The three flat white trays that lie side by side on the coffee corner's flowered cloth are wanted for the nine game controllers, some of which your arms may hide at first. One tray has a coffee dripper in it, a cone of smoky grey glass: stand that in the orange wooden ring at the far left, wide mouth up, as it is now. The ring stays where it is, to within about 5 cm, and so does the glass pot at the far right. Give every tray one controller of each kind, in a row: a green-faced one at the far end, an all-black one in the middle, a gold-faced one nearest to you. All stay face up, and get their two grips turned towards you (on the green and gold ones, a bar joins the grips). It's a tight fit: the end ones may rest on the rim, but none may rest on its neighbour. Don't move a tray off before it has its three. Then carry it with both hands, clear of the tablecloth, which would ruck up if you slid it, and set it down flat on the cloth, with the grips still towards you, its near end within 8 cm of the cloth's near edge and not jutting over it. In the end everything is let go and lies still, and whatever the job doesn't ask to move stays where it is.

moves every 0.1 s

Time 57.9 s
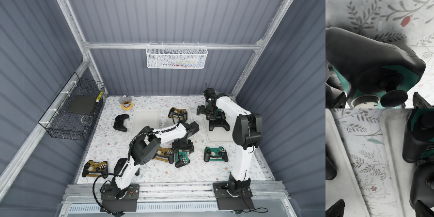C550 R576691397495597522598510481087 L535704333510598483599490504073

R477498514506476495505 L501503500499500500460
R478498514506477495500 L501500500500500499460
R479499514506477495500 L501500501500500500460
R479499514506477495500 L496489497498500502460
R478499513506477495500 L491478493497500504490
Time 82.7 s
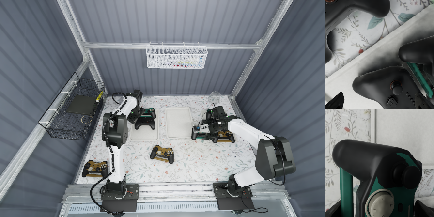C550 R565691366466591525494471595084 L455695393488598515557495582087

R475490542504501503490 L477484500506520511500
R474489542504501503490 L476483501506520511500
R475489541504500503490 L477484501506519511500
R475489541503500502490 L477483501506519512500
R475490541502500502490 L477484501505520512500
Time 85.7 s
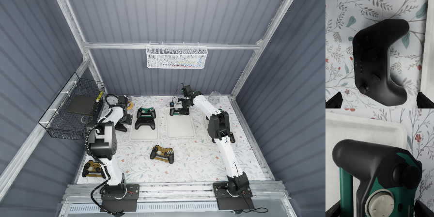C550 R532701420466590527494469595084 L430694385471590532596529503092

R496491503502499502490 L492484503505500505500
R495492504502499502490 L492484503505500504500
R496493503502499502490 L493486503505500504500
R497496502 L495492502503500503500
R498499500 L498498501
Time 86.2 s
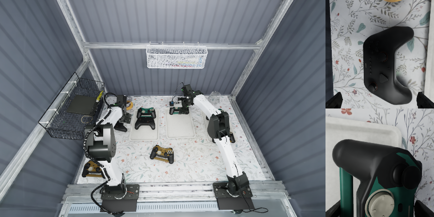C550 R532699421465589529494467594084 L428690386468587537594533504092

R498499500 L499502500
R498499500 L500503499
R498499500 L501503499
L501503500
L501502500
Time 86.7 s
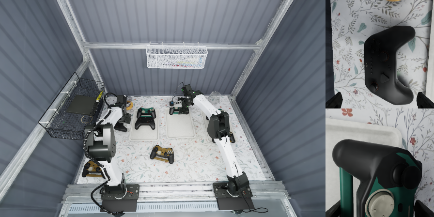C550 R531699421464589529494467594084 L428690386468587536594533504092

hold
hold
hold
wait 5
R500506501501500501490 L497510507502500499500
R499512502502501501490 L492518513503500500500
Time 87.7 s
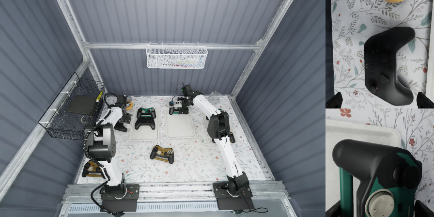C550 R531701421464589529494467594084 L428690387467587538594533505092

R500517501 L488529517
R500511502502501500490 L486537517
R498499506503501501490 L487537515
R500501503 L489534514501501499500
R500501502 L492526512501501498500
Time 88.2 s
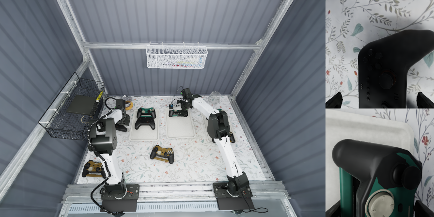C550 R531707421463589529494467594084 L422703391466587536594535505092

R500501503 L494522510
R500501503 L497514507500501498500
R500501504 L500508505
R500501504 L501505503
R501501503 L501503503
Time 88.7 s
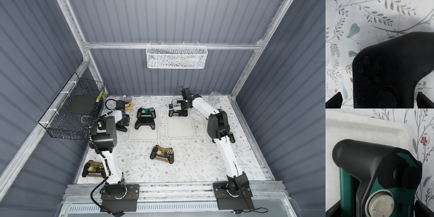C550 R531707422463588529494467594084 L421707392466587536594534505092

R501501502 L501503503
R501501502 L501503503
R501501502500501499514 L501503503
R502502500499501499511 L500502502
R502502499499501499510 L500500502500500499460
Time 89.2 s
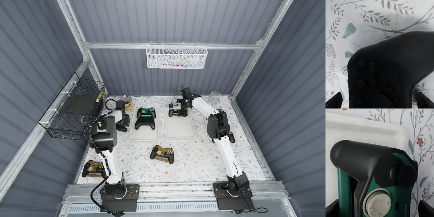C550 R530706423463588530494465594094 L422709392468588536594533504082

R503503498 L500498502501500500460
R507497492497501498500 L500498502501500500460
R512488488496501498500 L499497502501500500460
R517476484497501498500 L500490498499500500460
R522462481 L500483493496500500490
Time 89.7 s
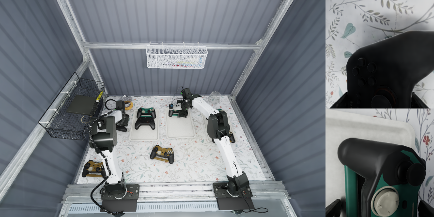C550 R531707420464589527494469595094 L422709392468588535595532504073

R520454482 L501481492496500500490
R529446485500503501500 L502463491496500500490
R536446487499507502500 L503445492497501500490
R542461487496510502492 L511434497499504500490
R542475488494513503492 L519430500502507500490
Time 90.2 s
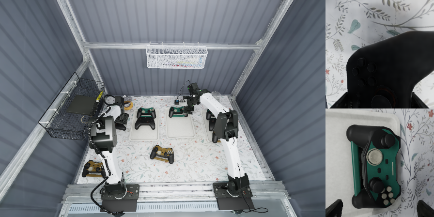C550 R542692417466589529502470595089 L422699391470591529595531500073

R536486488493514504495 L524436498502509500490
R533491487491515505494 L535451498500513500490
R532490488492515505494 L542463499499516499490
R531485489493515506500 L543469500499517499490
R533483489493516506493 L545472501500518499490
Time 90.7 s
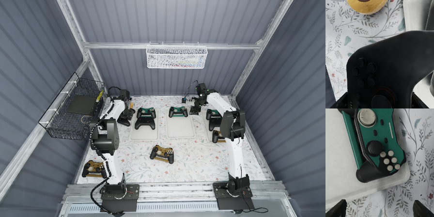C550 R555694416469591526521480596080 L436688392477592531594529483073

R534482489493516506493 L545475502500518499490
R531484488494515505500 L542479502500517499490
R531486487493516505494 L544482502500518498490
R532486486493516505494 L545485502500519498490
R530486487493515505500 L543489501499518498490
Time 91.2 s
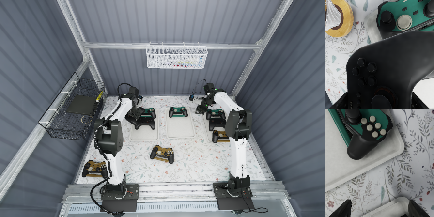C550 R568693415471592525542489590070 L452684394487593534588527461073

R532486487493516505494 L545491501499519499490
R532486486493516505494 L546493501499519499490
R530486485493515505500 L543493501499518499490
R530486485493516505493 L545492502500519498490
R531486485493516505493 L545492502501519498490
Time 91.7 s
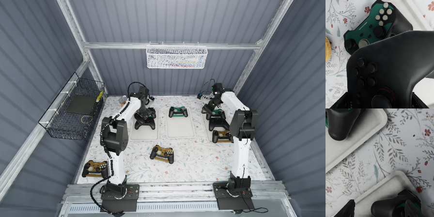C550 R581693414473593523560497580060 L469684394497594534577524441073

R529486485494516505500 L544491501501519498490
R530486485494516505494 L546491501501519498490
R530486485494517505494 L547491502502520498490
R528486486494515505500 L545491502502519498490
R529486486494516505494 L546491500502519498490
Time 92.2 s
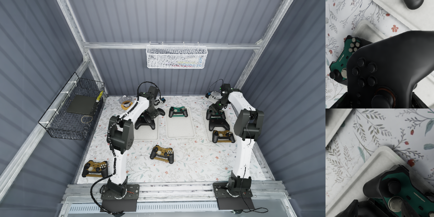C550 R594693412474594522576506565051 L485684395507594534562523425073

R530486487494516505494 L548491501503520497490
R528485489495516504500 L545490500503519497490
R529484490495516504493 L547490500504519497490
R529486490495517504493 L548490501504520497490
R528489490495516504500 L546489501504519497490
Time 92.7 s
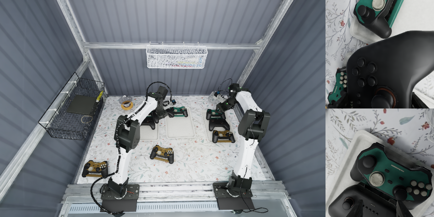C550 R607691410476595522587511547041 L502684396517593534543524413073

R530494489494516504494 L548489501505519497490
R530496489493516504494 L548489501506519496490
R529498490493516504500 L547489501506519496490
R530503492493516504494 L549492503508519496490
R530508491493517504494 L550495505509519495490
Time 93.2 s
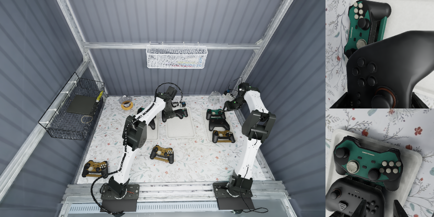C550 R619688409478595523595515528031 L518685397526591533523527407073

R530510492493516504500 L550497506510518494490
R529515493494516503494 L544504506509516494490
R527519496495514503495 L536507507509512494490
R523521496496512502500 L528507507508509494490
R520521498497510501500 L523507505507507495490
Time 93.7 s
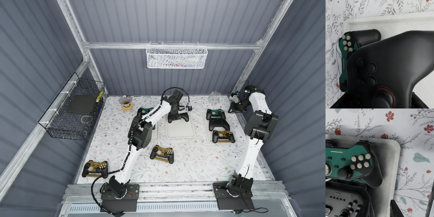C550 R629693408479595523598519509025 L529691399533588534510533406073

R513515498498506501500 L518505502505506496490
R508515496497504501500 L514506499503505497490
R504517494496502501500 L511505497501504498490
R503518493496501501500 L509506496501503498490
R503519492496501501500 L508506495500502498490
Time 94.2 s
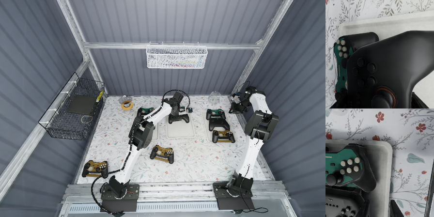C550 R631695409480595523598520505025 L530696399534588534507534406073

R503519491496501501500 L508506494
R503518491496501501500 L508505495500502498490
R503517491496501501500 L508504495500502498490
R504515491496501501500 L509502496501502498490
R504514492496501501500 L509501496501502497490
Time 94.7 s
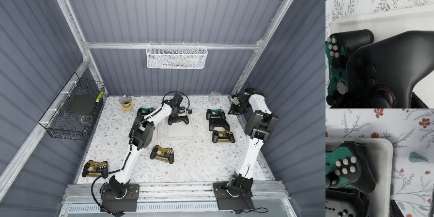C550 R631698408479595522598520504025 L530698398533588533506533406073

R504512492497501501500 L509500496501502497490
R503512492497501501500 L508498496501502497490
R503511492497500500500 L509496497501502497490
R503509492497500500500 L509495497501502497490
R503506494 L508494497501502498490
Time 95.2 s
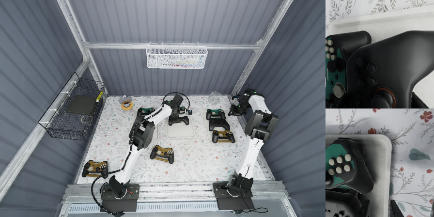C550 R632700407479596521598521503025 L531699398535588533506533406073

R502504496 L506495498
R501503497 L503495499
R499502498 L500495500
L499496501
L499496501
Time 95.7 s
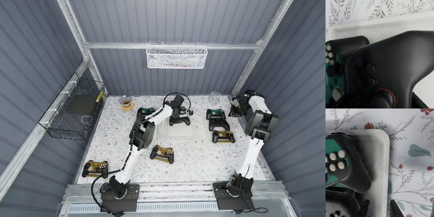C550 R632702406479596519598521502025 L532699397536588532505533406073

R500498501 L499496501
R500498501 L499496501
R500498501 L499496501
R500498501 L499496501
R500498501 L499496501
R500498501 L499496501
R500498501 L499496501
L500496500
L500496500
R500498501 L500497500
L499497501
L500497500
L500497500
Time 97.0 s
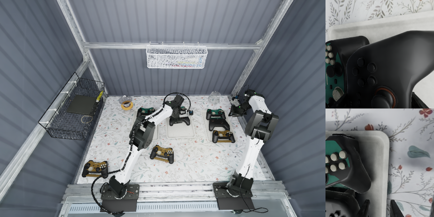C550 R632701406480596520598520503025 L532699397536588532505533406073

L500497500
L499497500
L500497500
L500504500502499499490
L500511501503499498490
L500519502502499499490
L502524505501498499490
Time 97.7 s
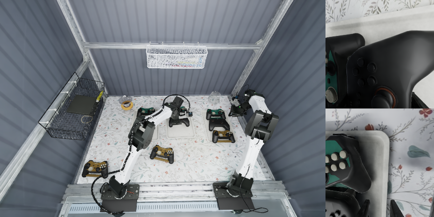C550 R632701406479596520598520503025 L532702396536587533505533406073

L504522507
L503524507499499500490
L502525506
L503526506497499502490
L504526505497499502490
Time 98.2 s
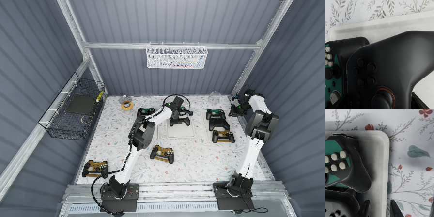C550 R632701406479596520598520503025 L533701398538586535506536407073

L503525504497499502490
L501524502497499502490
L501524502497499502490
L501524502497499502490
L500522502497499502490
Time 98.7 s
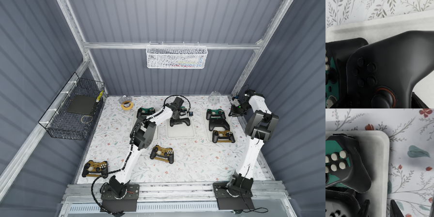C550 R632701406479596520598520503025 L533705398537586534505535406073

L499516501498499501515
L500506501499499500515
L500500501500499500514
hold
L493497492
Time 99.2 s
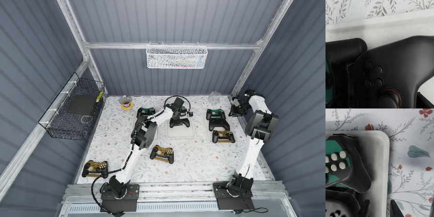C550 R632701406479596520598520503025 L534706399537586534506534406087

L488489487497500502500
L481474479497500503500
L476456473497500503500
L472445464497501503500
L469445459497502504500
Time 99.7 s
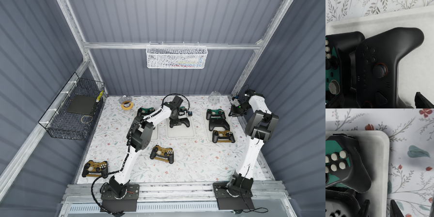C550 R632701406479596520598520503025 L529696393536588533506533406087

L468467452494503508500
L469490447491504511500
L470506444489505514500
L477511456491505512500
L479505456492505511500
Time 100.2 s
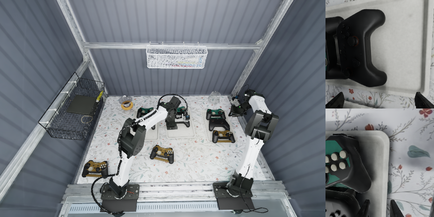C550 R632701406479596520598520503025 L521690379529592525501526403087

L478500455493505510500
L473498447492506511500
L478497457494505509500
L478498457493506510500
L476502455492506511500
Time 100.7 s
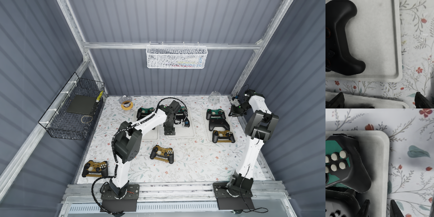C550 R632701406479596520598520503025 L516689367522596519495521402087

L471504446490506513500
L475503455491505511500
L475500455492505510500
L473501453491506511500
L469503445490506512500
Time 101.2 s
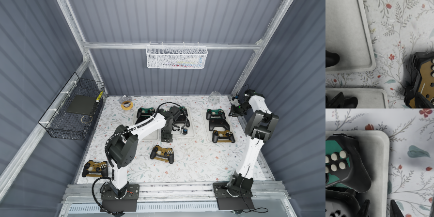C550 R632701406479596520598520503025 L511689353514598511489513401087

L475502456491505510500
L476503459492505509500
L477505462492505509500
L476507460492505510500
L478505462493505509500
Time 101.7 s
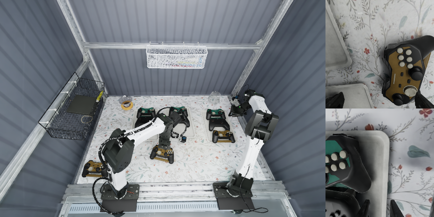C550 R632701406479596520598520503025 L507689342509600505483506402087

L479504467494504508500
L480507473494502507500
L481509479495501506500
L482512481495501506500
L484512483496501505500
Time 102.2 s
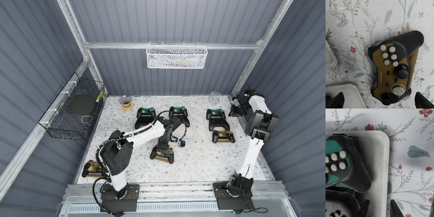C550 R632701406479596520598520503025 L505692338505600502481503402087

L486511485496501505500
L487510485497501504500
L488507486497501504500
L487506486496501504500
L488503487497501504500
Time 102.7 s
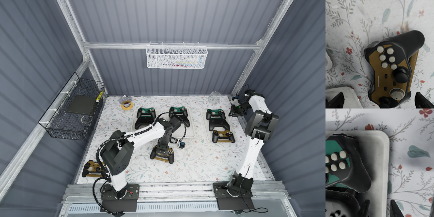C550 R632701406479596520598520503025 L505694337505600502481503402087

L487503487497501504500
L487503487496501504500
L487503486496501505500
L489502488497501504500
L492501491498501503500
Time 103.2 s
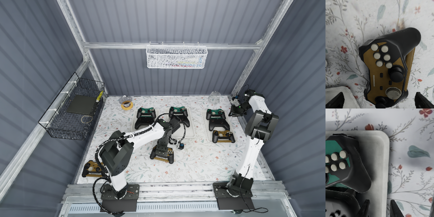C550 R632701406479596520598520503025 L503694335504600500480501402087

L494500494
L497500498
hold
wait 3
L501500502500500496500
L502500505500500491500
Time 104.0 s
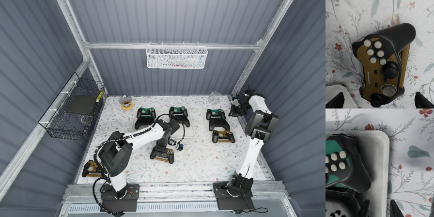C550 R632701406479596520598520503025 L501695334502600499480499402087

L500499505499501485500
L500496507498501479500
L500495506497502476500
L502495504496503474500
L505496501496504477500
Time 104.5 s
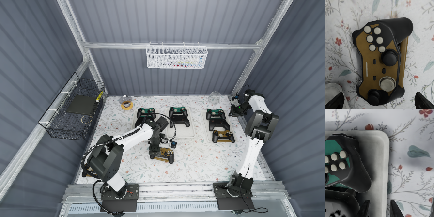C550 R632701406479596520598520503025 L496695334522598495482499402087

L507496500496504479500
L510495500498504484500
L510495500499503489500
L510495501499503492500
L508496501500502494500
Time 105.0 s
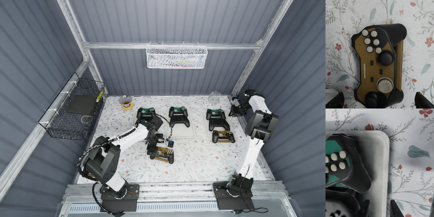C550 R632701406479596520598520503025 L496695334532594491480498402087

L507496502500501494500
L507497502500501495500
L511506505502500494500
L515515507503500495500
L515525504502500497500
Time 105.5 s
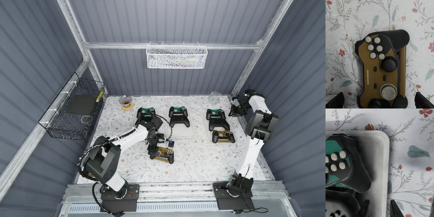C550 R632701406479596520598520503025 L498696335537593493479501402087

L515530502
L513530498498499500500
L509527497497499501500
L506517499
L504511499
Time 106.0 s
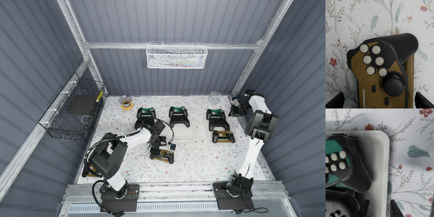C550 R632701406479596520598520503025 L501704334538592492478501403087

L503508498
L502508497497499502500
L501508496497499502500
L501508496497499502500
L501506497498499502500
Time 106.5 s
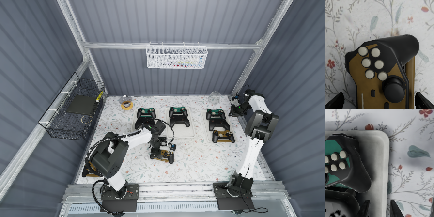C550 R632701406479596520598520503025 L502705334537592491478500402087

L500504499
L500502500499499501460
L499501501500499500460
L499500501500500500460
L499500501500500500460
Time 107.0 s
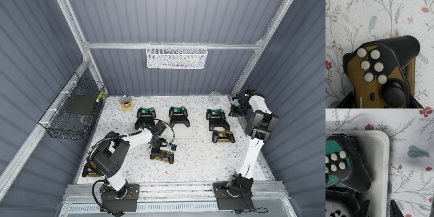C550 R632701406479596520598520503025 L502706333537593491479499402064

L496490497498500502460
L494480492497500503460
L504468504496498502490
L515457519497495501490
L526462534499494499490
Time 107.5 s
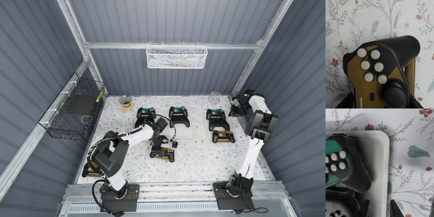C550 R632701406479596520598520503025 L504698336535593489481495402064

L529477536498493499490
L526492530495492501490
L518496520495494501490
L521491523496493500490
L525487527496493499490
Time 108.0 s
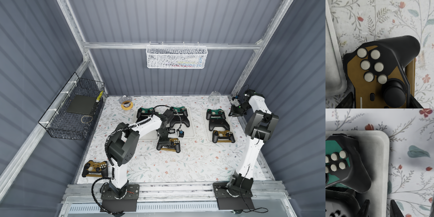C550 R632701406479596520598520503025 L513698348534593487490490401064

L530487532496492499490
L531489533496492499490
L529490528495492499490
L526489525495493499490
L521488518495494499490
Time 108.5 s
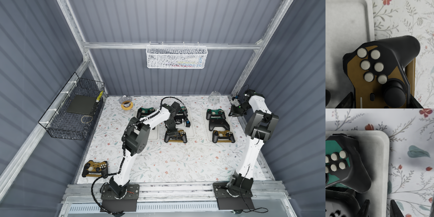C550 R632701406479596520598520503025 L525698363535593488500487401064

L517488514496495498490
L514487510498496498490
L513488509499498497490
L513488508500498497490
L512488508500499497490
